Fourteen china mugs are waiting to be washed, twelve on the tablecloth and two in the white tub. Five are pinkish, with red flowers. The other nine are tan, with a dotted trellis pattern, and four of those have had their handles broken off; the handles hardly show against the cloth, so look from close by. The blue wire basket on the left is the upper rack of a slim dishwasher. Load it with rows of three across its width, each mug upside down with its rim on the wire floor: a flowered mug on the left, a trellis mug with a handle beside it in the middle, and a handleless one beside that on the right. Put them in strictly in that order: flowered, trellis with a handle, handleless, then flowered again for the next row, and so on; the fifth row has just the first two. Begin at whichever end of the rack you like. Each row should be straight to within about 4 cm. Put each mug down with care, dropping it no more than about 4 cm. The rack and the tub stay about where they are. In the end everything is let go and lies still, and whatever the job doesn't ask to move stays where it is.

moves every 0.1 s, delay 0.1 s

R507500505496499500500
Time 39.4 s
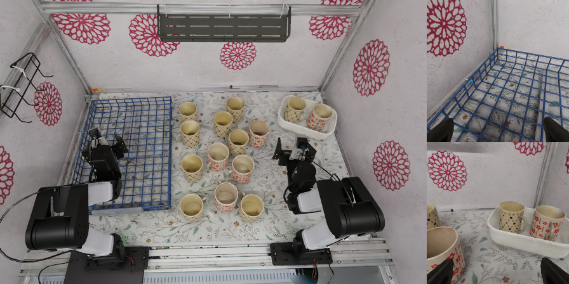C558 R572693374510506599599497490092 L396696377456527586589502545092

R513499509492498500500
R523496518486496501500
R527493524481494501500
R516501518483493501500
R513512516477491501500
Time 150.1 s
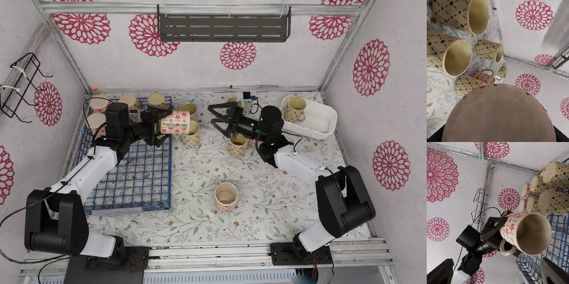C558 R496657375409500540510597521092 L462674381571540558517411541080

R497543504498495481500 L479483490509506516490
R497550508498495479500 L471486493508504519490
R497561508496494477500 L468492492507503521490
R498561508494495479500 L475491492507504518490
R498561507495495478500 L471495493506504520490
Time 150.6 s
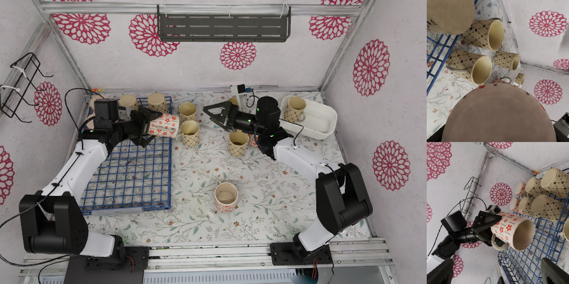C558 R493657377407508535522590538092 L450675380561555557536417542080

R498560506496494476500 L468498494505504521490
R499556505495495479500 L474496495505504518490
R499558503496494478500 L470499497504503520490
R500562502496494476500 L468504497502503522490
R501559502494495478500 L473503498502503518490
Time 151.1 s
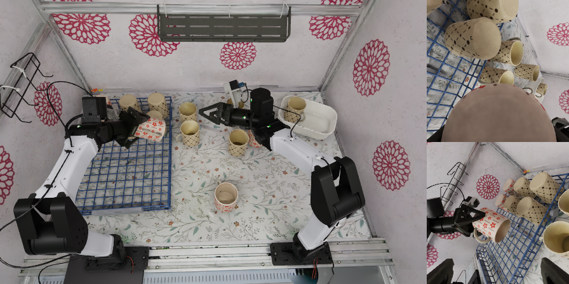C558 R491662380407520531534578552092 L437678379547568557553427543080

R500559501495494477500 L469504499502503520490
R500561500496494476500 L466505499502503522490
R500559500495496478500 L472501500502503519490
R500562499495495476500 L468502501502503520490
R500563498496495475500 L464503501502502522490
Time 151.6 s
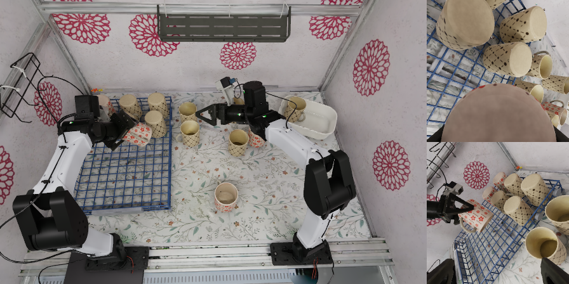C558 R489666384409531529542563565092 L424683378529578555568443546080

R501559498495496477500 L470501501502503519490
R502561497495495476500 L466502501501502521490
R502562497496495474500 L464502502501502522490
R503559497495496477500 L470500503502502519490
R503561495495496476500 L465501503502502521490
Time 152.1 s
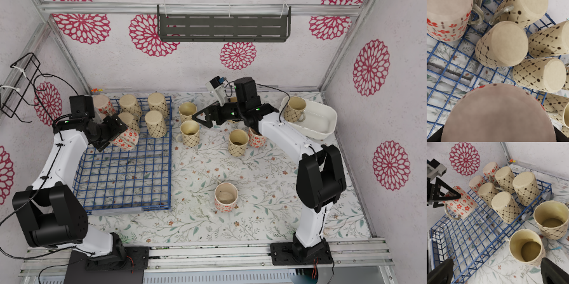C558 R486670387414543529547544576092 L411687378510585552578461549080

R504563495496495474500 L462503504501502523490
R505559495495496476500 L467502504502502520490
R506559494494496477500 L466510504502501519490
R507560492494496477500 L466516504502502518490
R507559494494496476500 L464523503501502518490
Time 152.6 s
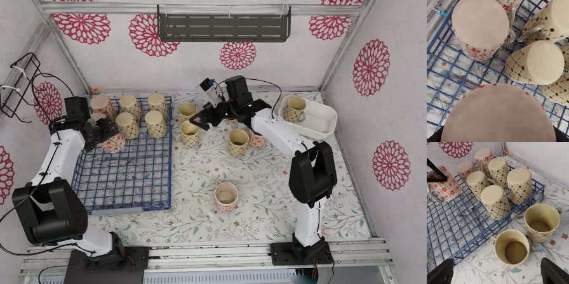C558 R484675390420552530549525584092 L399691378493586550584478550080

R507557492492497479500 L471518503501502515490
R508556491492497479500 L475515505502502513490
R509556490491498480500 L479510506504502512490
R509555491491498480500 L480509507505502511490
R509554490490498481500 L482510505504502511490
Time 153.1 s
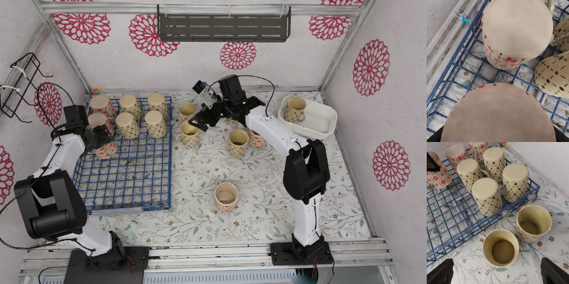C558 R483678392426559533547510588092 L389701377482586547586490551080

R510554489489499483500 L484508505503502510490
R511553488489499484500 L487504505503502509490
R511551487488500485500 L490501505503502507490
R510551487488500485500 L492501504503502506490
R509552487488500484500 L493503503503502505490
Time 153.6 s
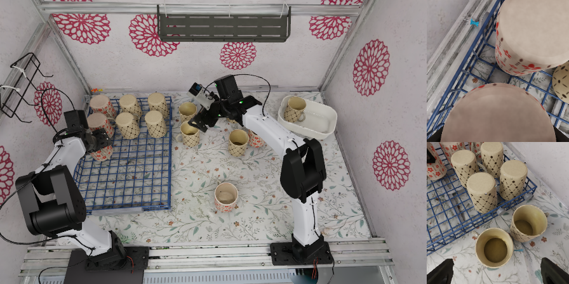C558 R482680393430562535545501589092 L385706377476585548586496551080

R508552488488499484500 L494505502503502505490
R509552488489499483500 L495506502502501505490
R510552488488500485500 L496503502502501504490
R512551486486500486500 L497503501501501504490
R512549486485501487500 L498503499501502503490
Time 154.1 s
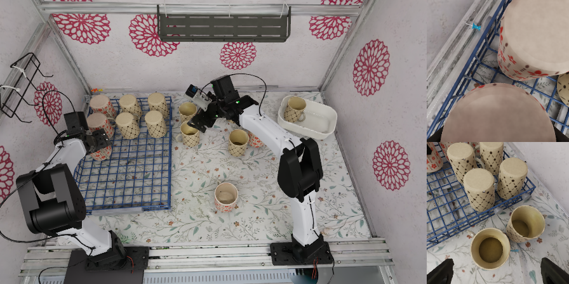C558 R481681394433564537543494590092 L383707378475583549586496551080

R512549486485501488500 L499503498500502503490
R512548485485501489500 L499503498500502503490
R512548485485501489500 L500503497
R511545485485501490500 L500503497
R510537485487501491500 L501502496
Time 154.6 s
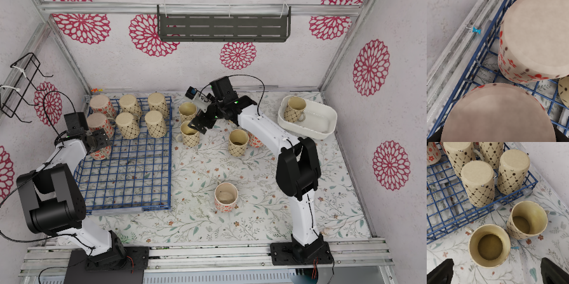C558 R482685394435568535543495590092 L383707379473582551587498550080

R509525486490501493500 L501502496
R507513489494501496500 L502502495
R504505493496500498500 L502502496
R502501496 L502502496
R500496499 L502502496
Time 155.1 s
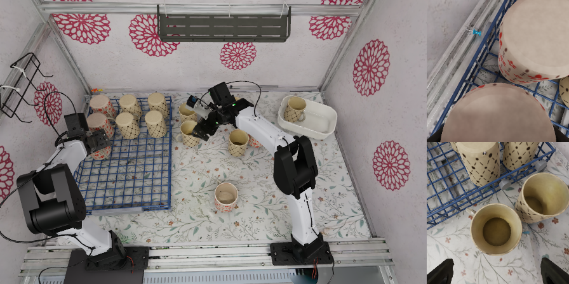C558 R484694390441576528544501590092 L382707379473581552587498549080

R499494501 L502502496
R498494501 L502502496
R498494501 L502502496
R498494501 L502502496
R498494501 L502502497
R498494501 L502502497
R498494501 L501502498
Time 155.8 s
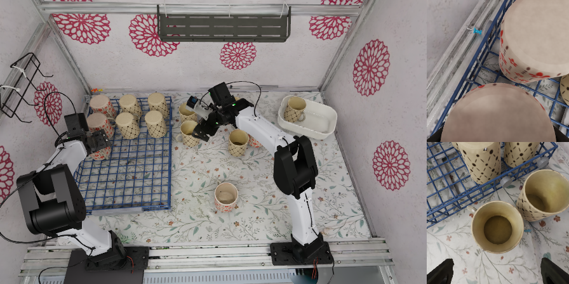C558 R485695390442577527544502590092 L382707379472581551587499549080

R498494501 L501502498
R498494501 L501501499
R498494501 L501501499
R499495501
R499496501
R499497500
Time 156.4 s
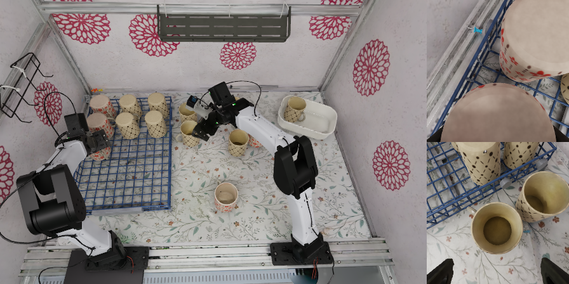C558 R484694390441576528544501590092 L382707378472582551587499549080

R499497500
R497506503502500502500 L501501500500500499514
R494515506503500502500 L501501500500500499512
R492530506 L501501500500500499511
R491545503499501499500 L499497505
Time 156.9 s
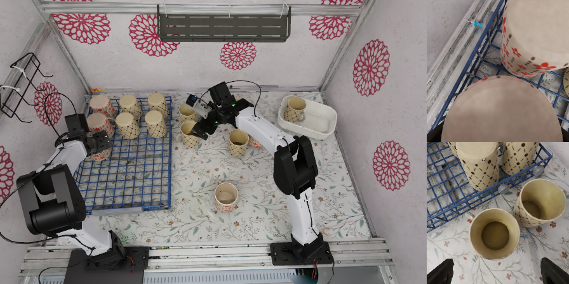C558 R483694392439573530544499590092 L383709376473584548587500549090

R485552504496501498500 L499488508504500501500
R480557507495501496500 L499481507505500501500
R478551510494501495500 L502470500505500501500
R478537513496501496500 L505459494505500501500
R488520511499502497500 L513452489506501499500
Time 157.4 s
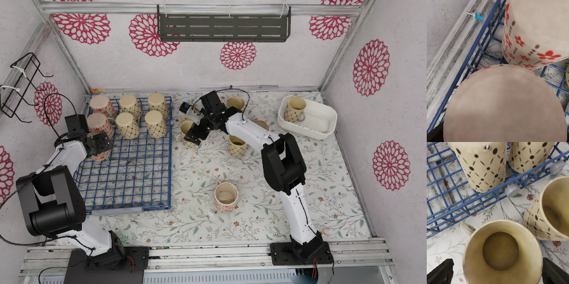C558 R475706393438574528542501591092 L384708374474585546587500550090

R498515506499502497500 L520453486507502496500
R505518502498503495500 L518467492505502496500
R506520502498503495500 L521478497505503492500
R506520502498503495500 L524486501505504489500
R506520502498502495500 L529485503507505486500
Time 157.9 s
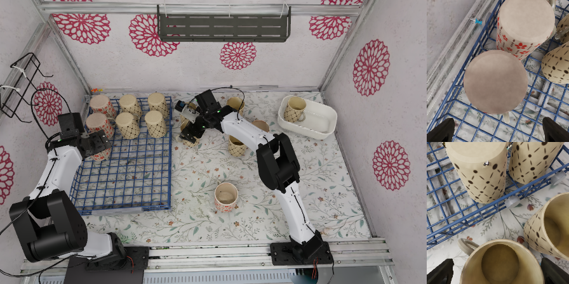C558 R471705395437572528542501591092 L389696368478584550587494549090

R506520502498502495500 L532479505509506485500
R505519501497502496500 L534478505509507484500
R504517500497501497500 L535481504509507484500
R503511500498501498460 L535482504508507483500
R502504500499500499460 L536482503509507483500
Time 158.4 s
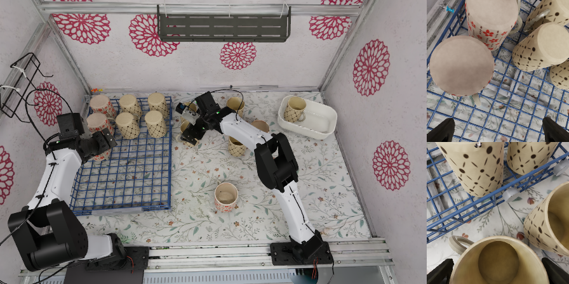C558 R472710395440575528544501590084 L400691368496583556587475543090

R498484500500500500460 L536483502508507483500
R496469501500500501460 L536484502508507483500
R495470501500500501460 L527487503507505487500
R497457498501501505490 L523488504506505489500
R499448494501501508490 L521487504507504490500
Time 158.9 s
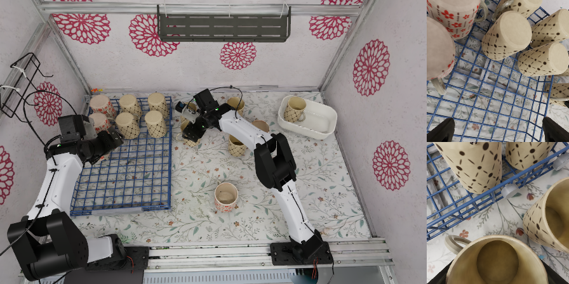C558 R473708395443578526545502589076 L411688367515578560582457537090

R502439491500502509490 L522485505508505490500
R501433493502501511490 L518486505508504492500
R502417492504503516490 L518484507508505492500
R498417496507502517490 L513486508508504494500
R496423497508500516490 L510487508507503496500
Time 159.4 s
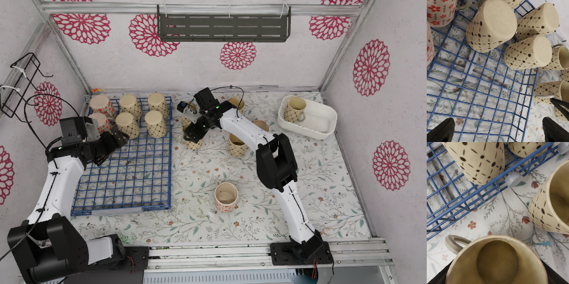C558 R475705392445581522549509587076 L416686366524575561578447534090

R499425494505501518490 L513486507508503495500
R505427490502503519490 L517484507508504493500
R505433490501503518490 L516485507508504494500
R504429492501506523490 L521482507509505491500
R501429493500508528490 L525481506510506488500
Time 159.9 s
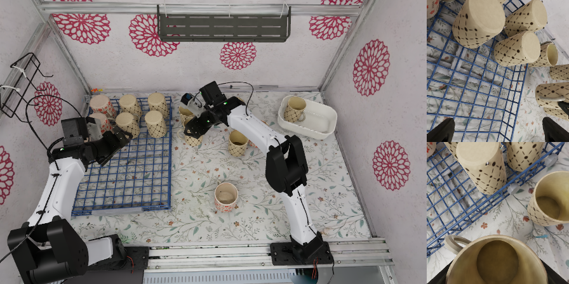C558 R478693389439576523553517583076 L420685366531572562574441532090

R501431491498509531490 L531479505511507485500
R500430493497510533490 L533477505512507484500
R499427495499511535490 L535475505513507483500
R499425495499511536490 L535474506513507483500
R499424495500511536490 L534473506513507483500
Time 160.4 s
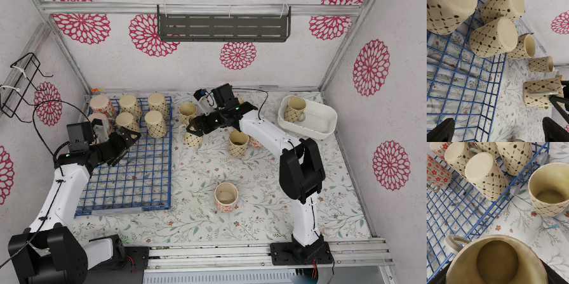C558 R481688386429565526561540568076 L430683365545562564564427525090

R496428498504506530490 L524475507512506488500
R497428498505506530490 L524474507512506487500
R499429496504507531490 L526473506512506486500
R503431492502509533490 L531473504513507484500
R504429492502510535490 L533472503513507483500
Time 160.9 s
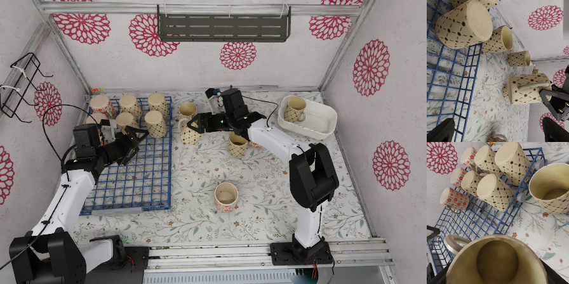C558 R482683384420551532560561551076 L440679365558549565552416518090

R504426493503511536490 L533470504514507483500
R505425494503511536490 L533467504514507483500
R503428496507507530490 L523469505513505487500
R504428497508508529490 L523468504514505487500
R506430496508510530490 L524469504514505486500
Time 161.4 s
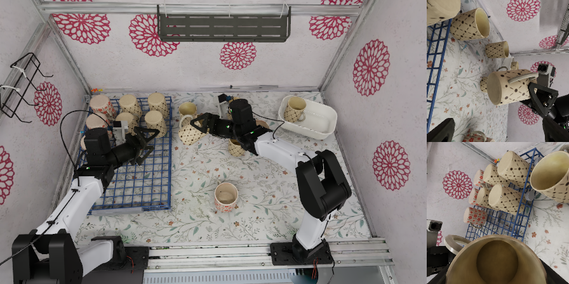C558 R484679381416536540549582530076 L450676365569534564536407510090

R510433493506512532490 L530470501514506484500
R512433493505514533490 L532469501514507483500
R510432493506514533490 L529469502514506483500
R507430494509510529490 L521472503513504487500
R506430494511509527490 L518472502512503488500
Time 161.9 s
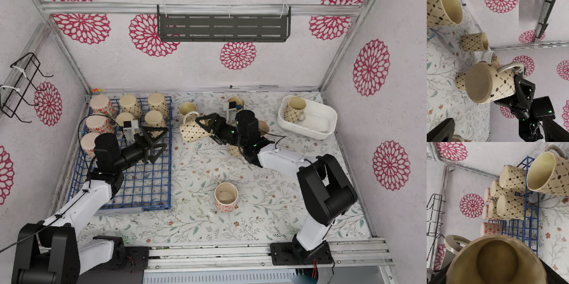C558 R488678380418524552534593511076 L461672364577517561520402503090

R508431494512508525490 L515472503512503490500
R508434492512508524490 L515476503511502491500
R508437492512507522490 L512480502510502492500
R507437492513505520490 L509482501509501493500
R507438492513505519490 L508483502509500493500
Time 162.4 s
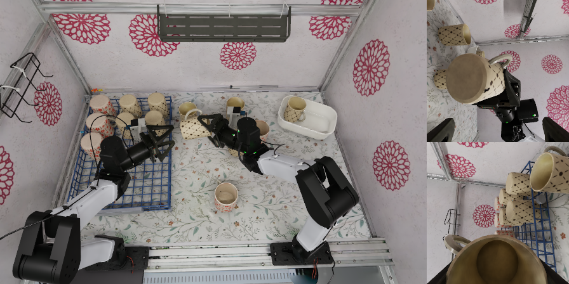C558 R488677380421516559521598502076 L467668364581506558509400498090

R508439491513505519490 L508483502509500494500
R509440490513505519490 L509484501509501494500
R508441490514505518490 L508484501509500494500
R507440492515503516490 L505486502508500496500
R506440493516502515490 L502487502508499497500
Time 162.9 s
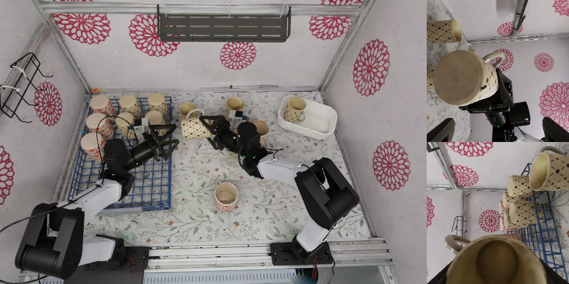C558 R489677379424513563514599497076 L470667364582500557503400495090

R506439493517501514490 L500488502507499498500
R506441492516501513490 L500489502507499498500
R506443492516501512490 L500491502506499499500
R505446492515501511490 L500491502506499499500
R503454494514500509490 L500492501505499499500
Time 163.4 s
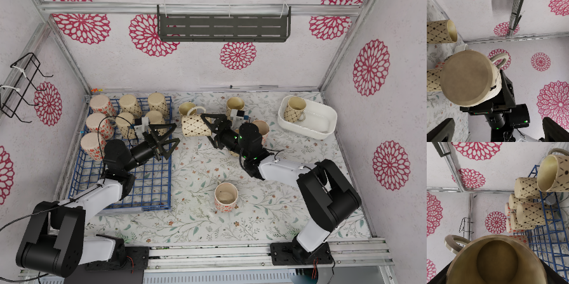C558 R490671379424506565508600500076 L470665364582497557501400493090

R502467496511500507490 L501494501504499499500
R501483499507500504490 L501496500503500500500
R500494500503500502490
hold
R500502501
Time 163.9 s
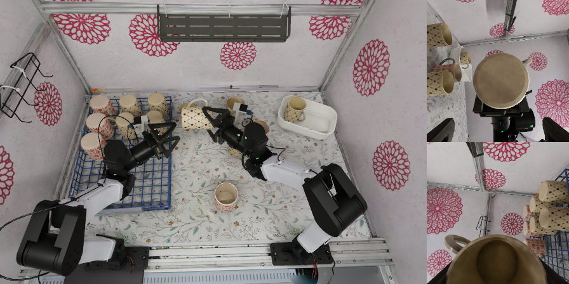C558 R491661378425493565501599511076 L470663364582494558501401489090

R499504501
R499504501
R499504501
R499504501 L507499503500499500500
R499504501 L513499505500498500500
R499504501 L521497509
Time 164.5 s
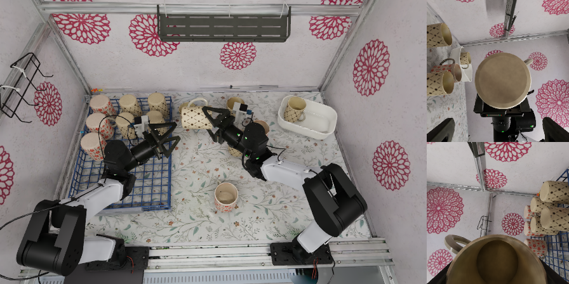C558 R491660378425493565500599511076 L471664364582494557501401489090

R499504501 L523493513
R499504501 L522489521501498500500
R499504501 L520490526
R500504501 L514493530
R500504501 L510495530499499500500
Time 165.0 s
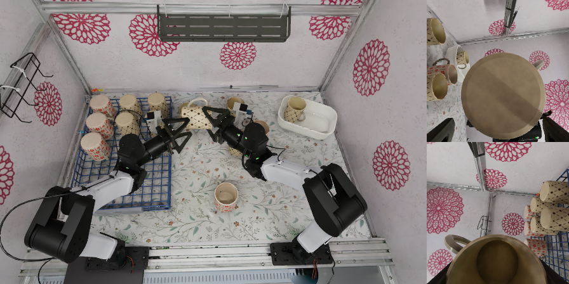C558 R491660378425493565500599511076 L481662369582494557501401488090

R500504501 L504496525
R500503501 L501495520
R500502500 L500496511
L499496507
L498497506
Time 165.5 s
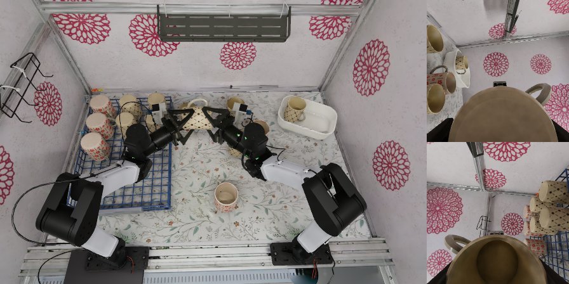C558 R491661378424493565501599511076 L483662376582494557501401488090

L497497506
L497497505500499500460
L497497505500499500460
L498499504499499500460
L498499504500499500460
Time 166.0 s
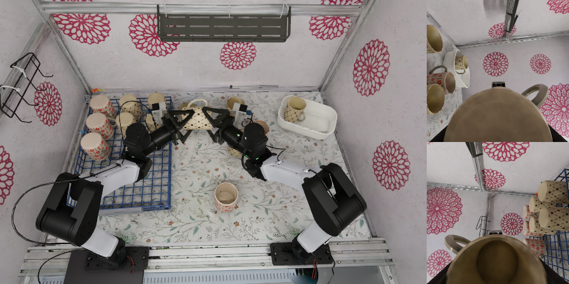C558 R491661378425494565501599510076 L483661376582494557501401488074

R509504494500500496516 L486502504500499504460
R517507488499500491516 L475505503499498509490
R526512483498501485515 L461510503499498515490
R531512481497501481500 L455506501502497518490
R529507485499502483500 L462500498504499517490
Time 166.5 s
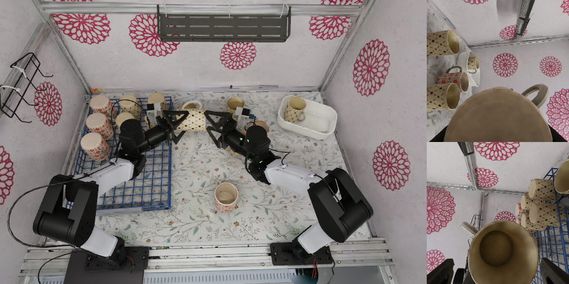C558 R495663374425499566507599509091 L475667379581506559511401495074

R522525490494501478500 L472494493507503519490
R514546496488501472500 L479488490509506521490
R513556499484502468500 L478487490510507524490
R515548500485502467500 L473490491509506526490
R517537500488503468500 L472495491508505527490
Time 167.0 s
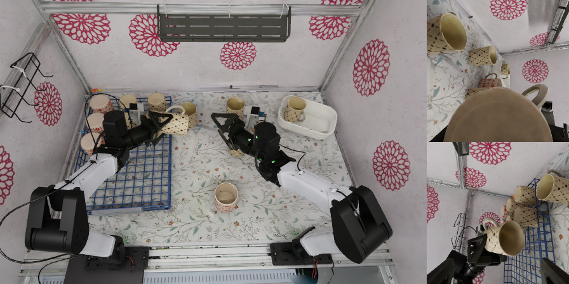C558 R501663372427512568525596509091 L461674381574528561534406502074

R520533499489503468500 L473499491507505527490
R522535498489504468500 L472501492506505528490
R522538496488504467500 L470500494506504528490
R523539496488504467500 L468500496506504528490
R524540496487504466500 L468503498506503528490
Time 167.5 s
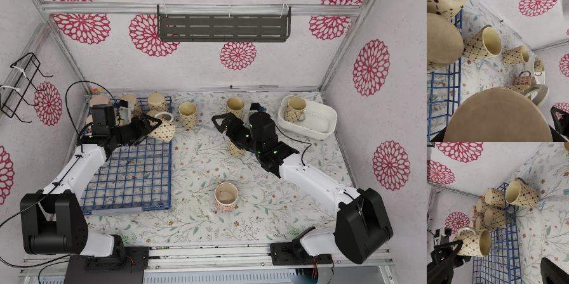C558 R505669374439539569555583502091 L447679380561553559565424501074

R522543495486504466500 L468506499504503528490
R522547494485503465500 L467508500504503529490
R523547492485503465500 L466508502503502529490
R525545492486504465500 L465508503503502529490
R526542491486504465500 L465506504504502529490
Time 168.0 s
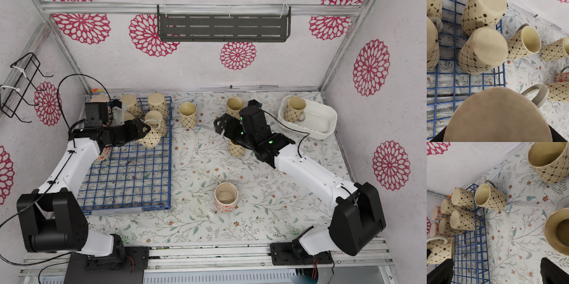C558 R510676375458560568578562494091 L433686378540572557587451501074

R526539491486504466500 L464505506504501528490
R527536491487503468500 L465511506504501526490
R526533490488503470500 L466517507505501523490
R525531489488503473500 L469521507505501520490
R522526489489502478500 L477518507505501515490
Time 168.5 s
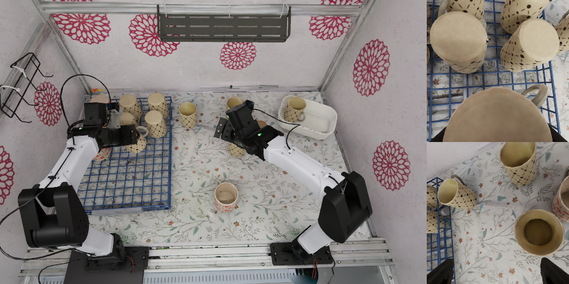C558 R513683376480573565592537487091 L420694378516582554598480501074

R521524489490502479500 L483515508505501512490
R521523489490502480500 L487510511507501510490
R519522490490502480500 L489507511508501509490
R518521490490501481500 L490506510507500507490
R518520489491501483500 L492504509507500506490
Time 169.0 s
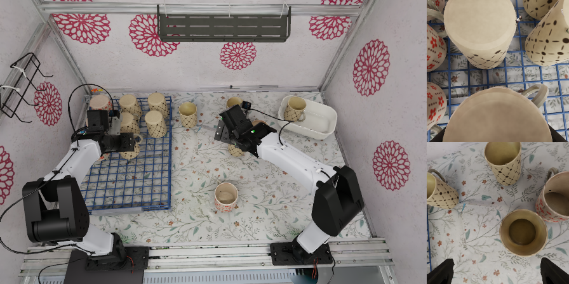C558 R516686376492577563596522484091 L414703377505585552600494500074

R517518489491501484500 L493502510507500505490
R516517489491501486500 L495499509507500504490
R516517490491501485500 L496499509507500503490
R516518489491501484500 L497500508507500502490
R517519489491501483500 L498502507506500501490
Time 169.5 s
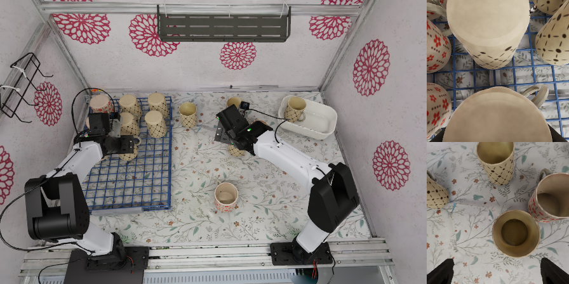C558 R518688376499579562597515483091 L412707378502585553600498500074

R516518489491501484500 L499501507506500501490
R516516489491501486500 L500498507506500501490
R515514489492501488500 L500497507506500501490
R514513489492500489500 L500496506505500500490
R514513489492500490500 L500496505505500500490
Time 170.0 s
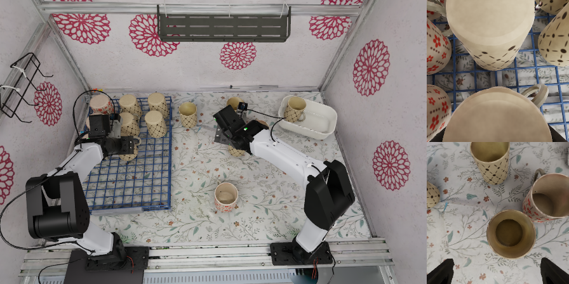C558 R518689376504579561598509482091 L412708378501584554600499500074

R513513489492500490500 L500496505504500500490
R512512489493500491500 L501496505504500500490
R510510490494500493500 L501496504504500500490
R508506492495500495500 L501497504503500500490
R505504494497500497500 L501497503
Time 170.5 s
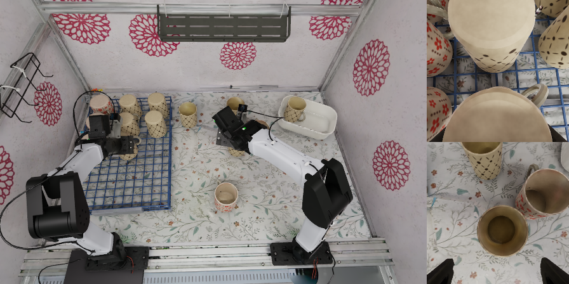C558 R521692375510582557598501482091 L411708379501583556600499500074

R503502497 L501497501
L501497501
L501497500
L501497500
L501497500
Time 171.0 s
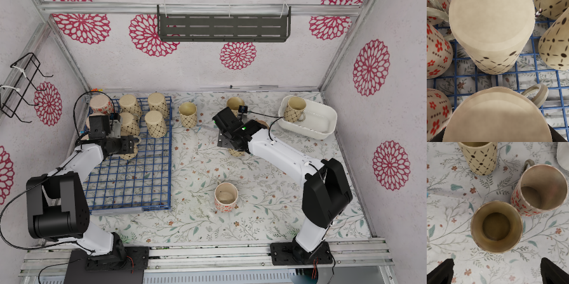C558 R522692373512583555598499482091 L411708380501582557600499500074

L501497500
L501497500
L501498500
L501497500
L500498500
L500498500
L500498500
L501498500
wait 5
R499511503501500501500 L500503500
R497520507502500502500 L500505500
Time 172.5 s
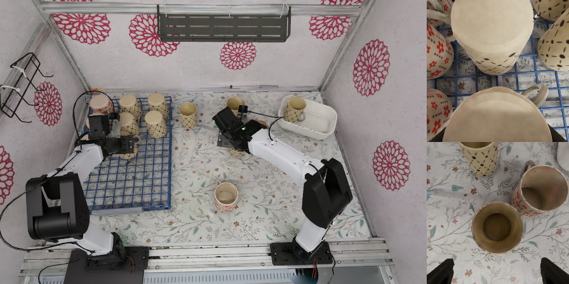C558 R522692374511582556598499482091 L411707380501582557600499500074

R498533511 L500505500
R499539515501499501500 L500505500
R502539521499499500500 L500504501
R505536525 L500503502
R506523528499499501500 L500503502501500500518
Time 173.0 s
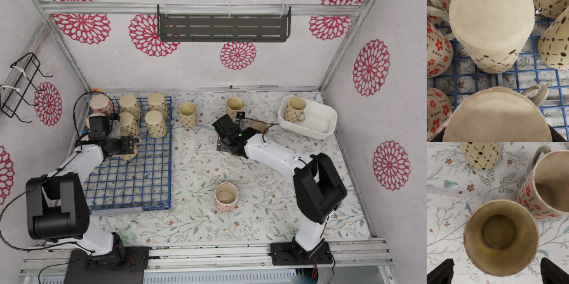C558 R522705377512582556598498482091 L411708379501582557600499500074

R505514526 L500503502501500500518
R501506518499499501500 L500496501500500500517
R496500513 L500493495
R494497509 L500484488496500500500
R496498505 L501473485495500500500
